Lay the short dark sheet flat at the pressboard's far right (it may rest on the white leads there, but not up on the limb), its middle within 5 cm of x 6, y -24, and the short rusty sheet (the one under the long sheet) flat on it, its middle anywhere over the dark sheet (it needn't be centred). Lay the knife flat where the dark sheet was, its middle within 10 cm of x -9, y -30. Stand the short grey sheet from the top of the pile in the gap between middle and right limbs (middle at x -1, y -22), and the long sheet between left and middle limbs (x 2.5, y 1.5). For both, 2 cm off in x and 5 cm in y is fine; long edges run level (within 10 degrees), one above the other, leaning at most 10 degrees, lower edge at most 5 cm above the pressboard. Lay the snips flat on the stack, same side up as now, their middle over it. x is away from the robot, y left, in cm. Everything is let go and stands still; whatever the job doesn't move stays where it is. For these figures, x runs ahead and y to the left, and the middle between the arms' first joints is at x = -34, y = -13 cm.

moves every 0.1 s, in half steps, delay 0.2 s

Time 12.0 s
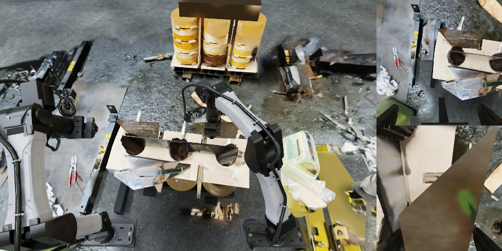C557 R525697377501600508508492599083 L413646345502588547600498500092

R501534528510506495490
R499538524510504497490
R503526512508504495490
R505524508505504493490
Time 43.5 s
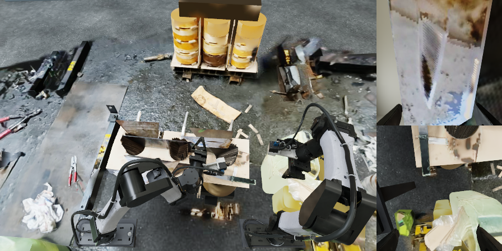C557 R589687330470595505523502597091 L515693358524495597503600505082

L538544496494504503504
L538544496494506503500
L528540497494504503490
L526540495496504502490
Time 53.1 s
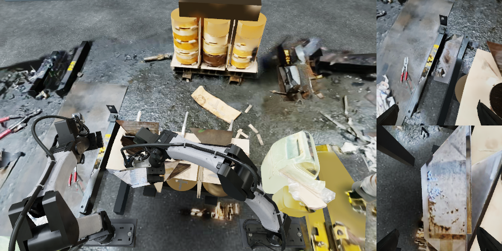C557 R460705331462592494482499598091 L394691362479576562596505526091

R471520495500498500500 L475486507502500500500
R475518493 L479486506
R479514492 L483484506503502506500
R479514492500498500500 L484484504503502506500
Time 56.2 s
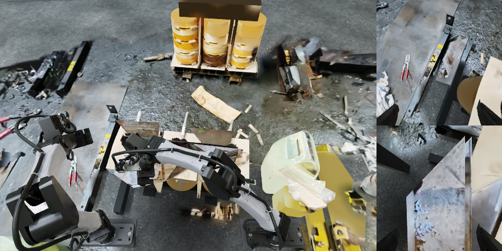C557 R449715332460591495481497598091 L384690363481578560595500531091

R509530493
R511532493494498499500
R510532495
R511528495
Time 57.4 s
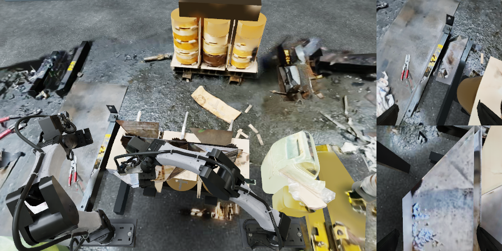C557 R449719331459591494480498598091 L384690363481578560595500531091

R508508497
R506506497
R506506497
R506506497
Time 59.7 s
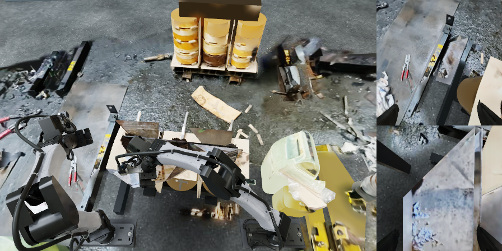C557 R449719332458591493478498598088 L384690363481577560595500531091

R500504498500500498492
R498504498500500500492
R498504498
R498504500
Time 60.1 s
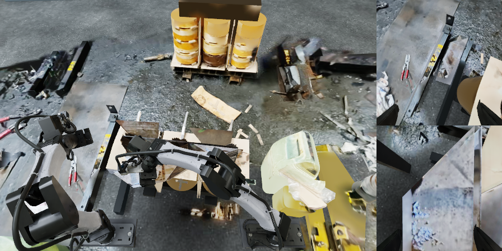C557 R450719332459591493479499598084 L384690363481577560595500531091

R498504500
hold
R500504500
R500504500
R500504502
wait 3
R500504500
R502504500
R500504500
R500494500
R498484502502500502490
R494464505505502506490
R490446505507506509490
R488428499509520511490
R487410495512532515490
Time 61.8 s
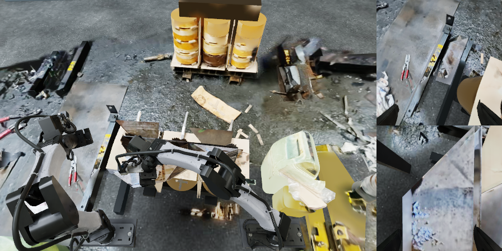C557 R450719332459591493480499598084 L384690363481577560595500531091

R485396494518538516490
R478382500524540519490
R474376519541532522490
R472370535553522522490
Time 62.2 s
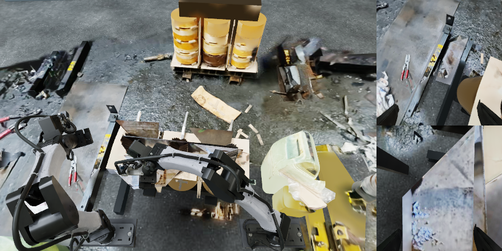C557 R452719329461592500493497600084 L384690363481577560595500531091

R473360549563516523490
R475362545551510525490
R475358547553508524490
R472362539543504524490
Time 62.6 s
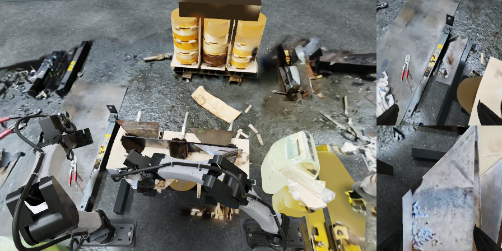C557 R452719329463591520502480598084 L384690363481577560595500531091

R472358539549502523490
R471360531541500524490
R472356535549500525490
R471358531543500526490
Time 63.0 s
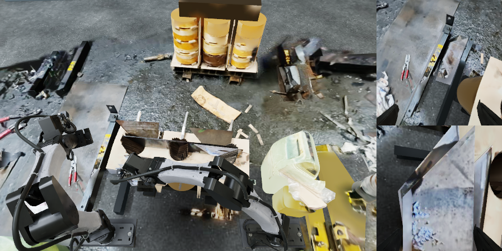C557 R452717333465587534504465594084 L384690363481577560595500531091

R474356535551502523490
R473360529541502522490
R476356535549502521490
R475360531541502524490
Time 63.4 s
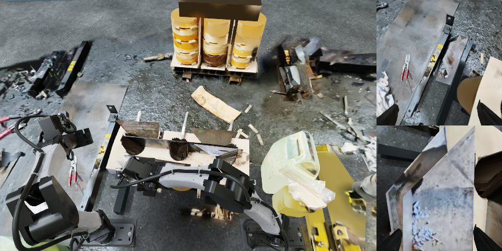C557 R451715335464581547504452587084 L384690363481577560595500531091

R480358536549502521490
R479360530541502522490
R482356536548504519490
R482360534540504520490
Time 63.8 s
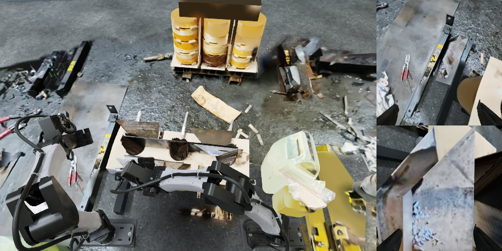C557 R451714338464573558504440580084 L384690363481577560595500531091

R484360542548506519490
R487360546556506518490
R489362549564508515490
R493370547566508511490
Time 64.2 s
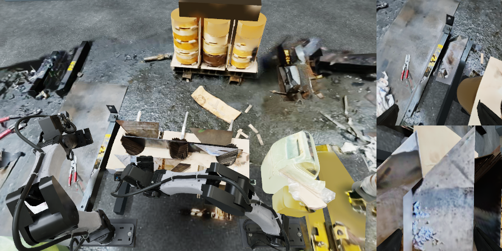C557 R450711341463563569506428569084 L384690363481577560595500531091

R497378549565510507490
R501398548564510501490
R505416548562512495490
R509430549559514490490
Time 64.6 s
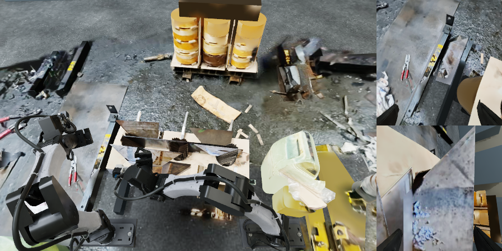C557 R448701348460536584514412545084 L384690363481577560595500531091

R509430549559514490490
R512426551557516490490
R513430543543514489490
R506428538537514490490
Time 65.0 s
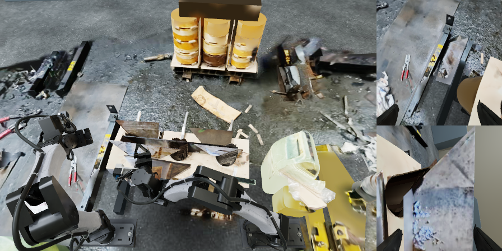C557 R447700354462510592516403517084 L384690363481577560595500531091

R497410532536510500490
R494400533535510508490
R491402529529508509490
R491404529523506510490
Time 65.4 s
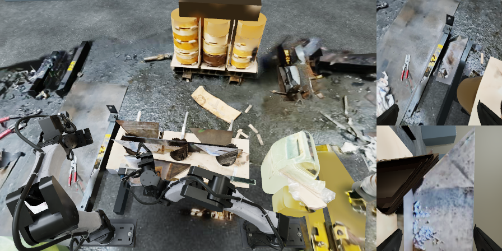C557 R450703358466498594508400501084 L384690363481577560595500531091

R491404527520504514490
R493408529516504516490
R491408525516502518490
R488408519514502519490
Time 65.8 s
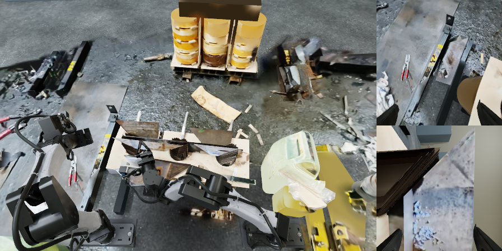C557 R450703361468494595504400495084 L384690363481577560595500531091

R486406516514500519490
R485406514512500519490
R487408511512500519490
R487406511512500519490
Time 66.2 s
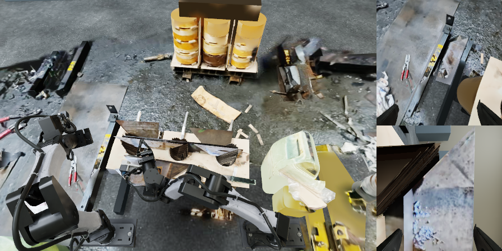C557 R451703362469493595504400493084 L384690363481577560595500531091

R487408511512500519490
R489414511510500519490
R493430507508500515490
R496446502505500511490
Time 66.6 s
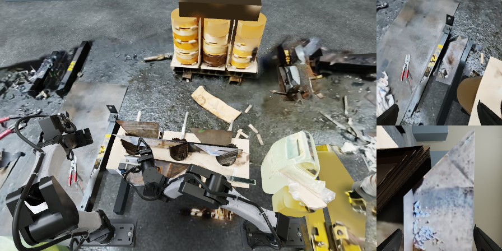C557 R450699363469490595506401491084 L384690363481577560595500531091

R498454500505500508490
R498460498503500508490
R498470500503500506490
R500484500
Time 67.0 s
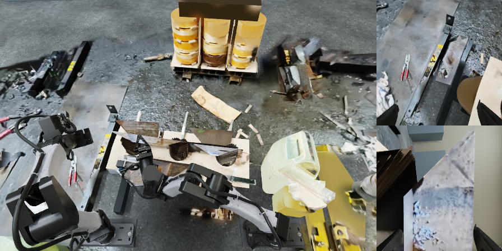C557 R449695364470487594509401489084 L384690363481577560595500531091

hold
R500506498
R500506498
R500506498
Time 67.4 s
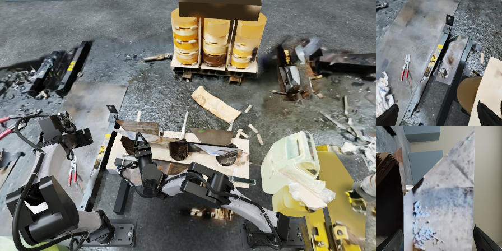C557 R449691364470485594512401488084 L384690363481577560595500531091

R500506498
R500506498
R500506498
R500506500
R500506500
R500506498
R503508506
R503508512500498498490
R506510519
R509512527
R515514527500498498490
R516518520
R521522510498496500490
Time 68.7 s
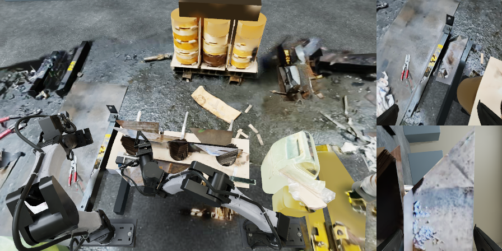C557 R450691366470485594512401488084 L384690363481577560595500531091

R531526507
R539526508
R541516508498500504490
R541510508499500506490
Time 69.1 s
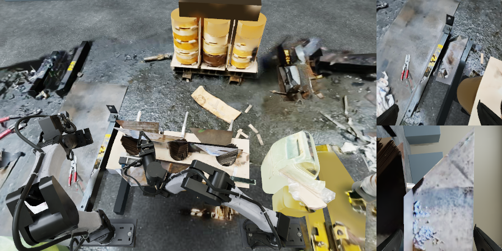C557 R452693366468485593511401488084 L384690363481577560595500531091

R541510508499500506490
R531510509
R525514509
R525518509496502504490
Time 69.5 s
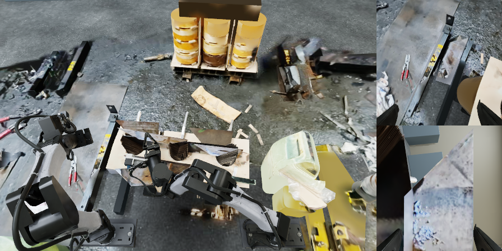C557 R456695366467483593514402487084 L384690363481577560595500531091

R525522509494502505490
R521528512490504499490
R518530514485506494490
R516528514485506494490
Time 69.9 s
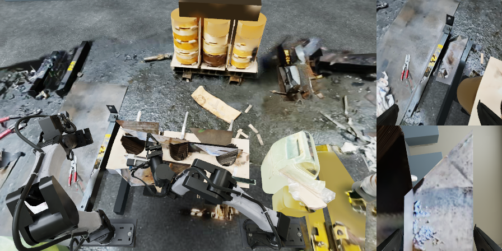C557 R458696366467483593515402488084 L384690363481577560595500531091

R517516512486508498490
R515512512488508499490
R517508510490508501490
R519506508494508503490
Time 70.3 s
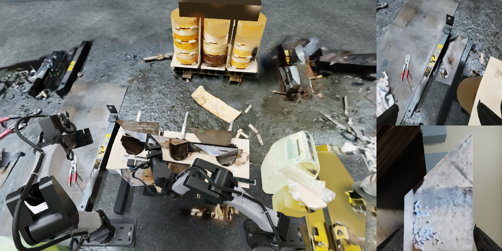C557 R457699367466491594510401494084 L384690363481577560595500531091

R519504508496506502490
R519504508496506500490
R519504508496506500490
R517504508496506500490
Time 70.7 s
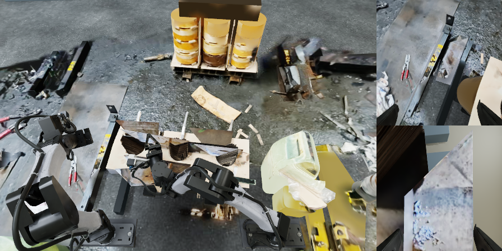C557 R457700367467493594510401496084 L384690363481577560595500531091

R515504508498506500490
R513504507498506500490
R513504507498506500490
R513504507
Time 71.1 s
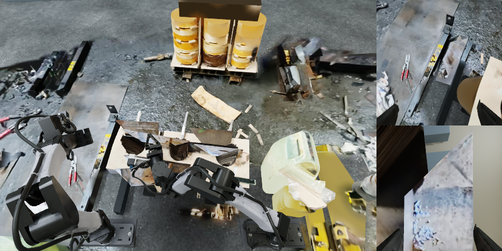C557 R458700367467494594510401497084 L384690363481577560595500531091

R511504507
R509504505
R507504505
R507504505
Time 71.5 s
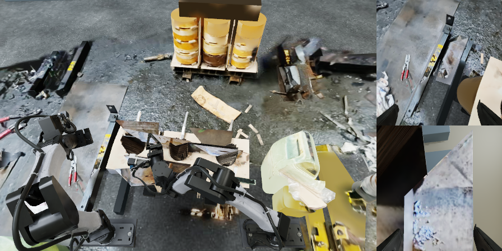C557 R459700367468494594511401497084 L384690363481577560595500531091

R507504505
R506504503
R506504503
R504504504
R504504504
R504502504
R504502504
R504502504
R504502504
R504502504
R504502504
R504502504
R504502504
R504502504
R504502504
R502502504498502498490 L490506499
R501500506496502496490 L480512498
R499498508491502495514 L457526497
R499494508492500497509 L439542495
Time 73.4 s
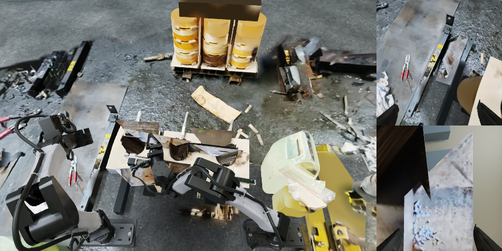C557 R459700367468495595510401498084 L384690363480577560595500531091

R495494511488498499507 L433558493496502496500
R489496511486496500500 L435564493496506496500
R485494514484496500500 L435560493496508496500
R479488514484494504500 L435560493498508496500
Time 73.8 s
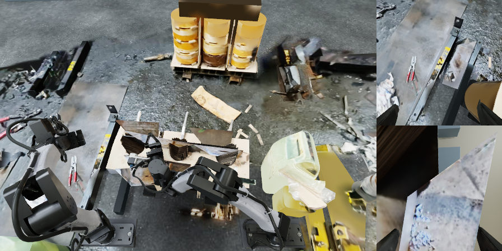C557 R460702368471504596501400505091 L373694363477576561594501534091

R473484515483492508500 L433554497500508496500
R469484515483492508500 L432546503502508498500
R467490516481492510500 L430544506502508498500
R466496516481490510500 L432546505502508498500
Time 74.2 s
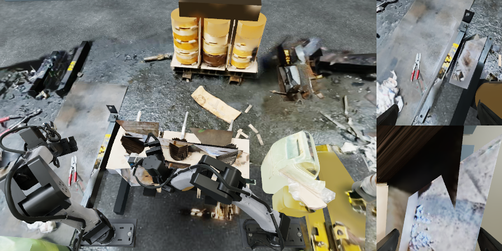C557 R460705369475517595491402516091 L361704361478578559594501535091

R466498516481490512500 L434550503502508498500
R463498514483488512500 L436552503502508498500
R462490502488488515500 L440556504504508500500
R463486492492488517500 L442560506504506500500
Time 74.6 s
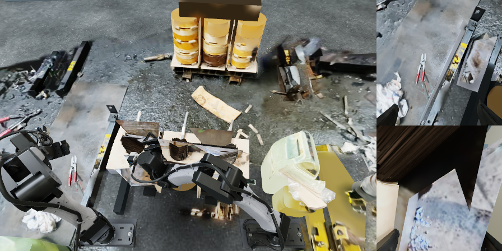C557 R460708370478528593485404526091 L350711360478578558594500534091

R462480480490488517500 L448566504502506498500
R460476468488486517500 L450568503502506496500
R452458451478484520500 L450570505502506498496
R445448434466480522500 L452572505504504498500
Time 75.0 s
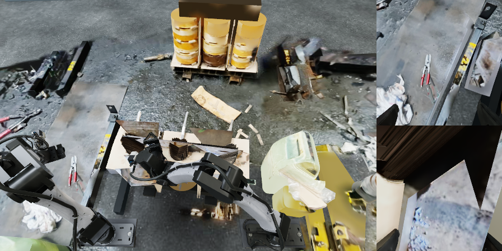C557 R461710370480533592484406530091 L341720361478578559594501534091

R429438419457478531500 L458576505502504498494
R411436407452474539500 L462580504502504496500
R405456404446472542500 L464584504502504496494
R402476396440472541500 L468586505502504496500
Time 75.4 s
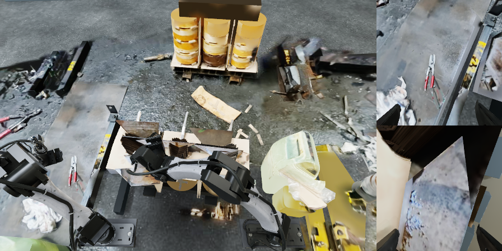C557 R466706367487547587480413544091 L333731362478578559594501534085

R402498394436472539500 L472590505502504496494
R404506396434472539500 L474594505
R404512396432472538500 L476596503502504496495
R408518395431474534500 L478596502
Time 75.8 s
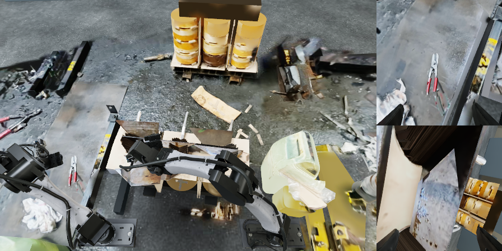C557 R464703361483565574484424563091 L327744363478578559594501533078

R412526397429474532500 L478596502502502496495
R421542398427476528500 L478596502
R426558395424476524500 L480598502504502496494
R428566391422476521500 L482600500
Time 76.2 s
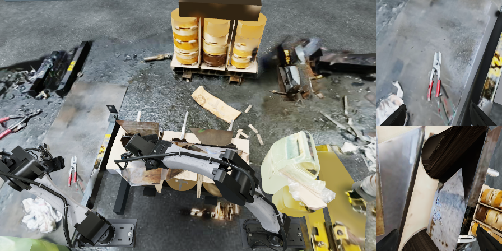C557 R460701354475579556487440579091 L323757365478578559594501533072

R427562387422476521500 L486600498502502496495
R427554385422476521500 L488600497
R429548387424478520500 L494602497
R432544389426478522500 L498604496
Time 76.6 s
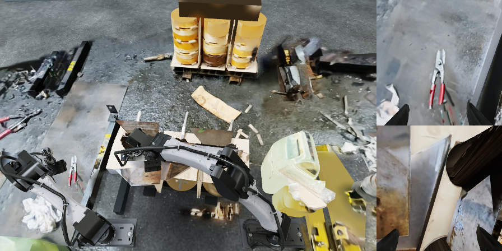C557 R458706349472590533486463592091 L319771367478578559594501533065

R434538396438482521500 L501604494
R441530404448482518500 L505596491
R444522410456484517500 L507576489
R447518417464486516500 L507566491
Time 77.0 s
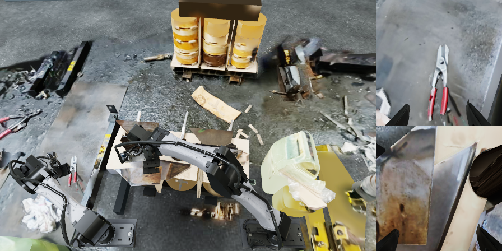C557 R456710344469594512484483597091 L317785368478578559594501533065

R451520423467488514500 L505558493
R454522427469488513500 L507556491
R454522429471488513500 L511554489
R456522428471488511500 L513550489
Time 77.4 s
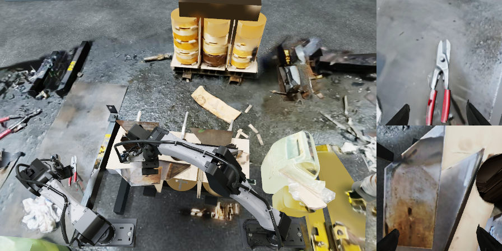C557 R455710343467594506484488598091 L317793368478577559594501533065

R461518436475488511500 L513542489
R466506443479488510500 L513540489
R473494455483490512500 L513540489
R481490470487494509500 L513544489
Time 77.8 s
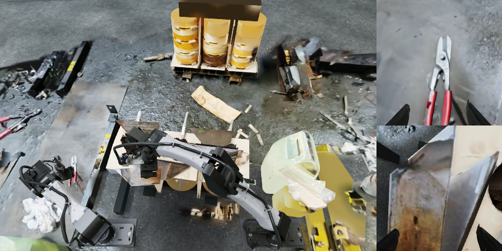C557 R453714339467594500483493598091 L316796369478577559594501533065

R490492483491496507500 L515544488499502494500
R495494490494498505500 L517540486499502494500
R498496496 L518534484499502494500
L516530484499502494500
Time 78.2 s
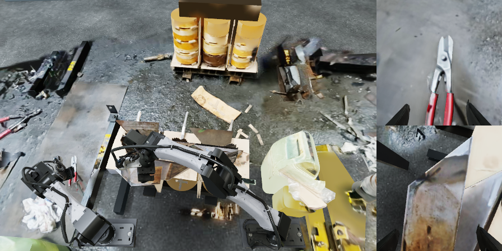C557 R450713335463593494480498598091 L316798369477577560594502533065

L517530486499502494500
L517530486499502494500
R504500502 L517530486499502494500
L517526486499502494500
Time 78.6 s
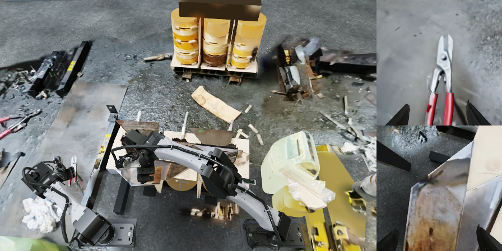C557 R449713334462592493480499598091 L316799369477577560594502533065

R506500501 L511516489
R506500501 L502504496
R504498502
R504498500
